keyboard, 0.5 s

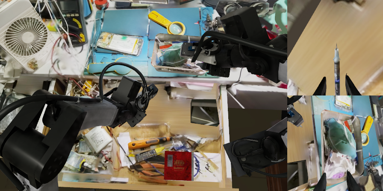R 111 595 344, -48 77 43, 17 -40 90, 31. L -98 793 260, 19 93 31, 63 13 -77, 30. Camera 700, -9 93 37, 100 9 0

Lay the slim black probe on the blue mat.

R> x1 L> r1 x1
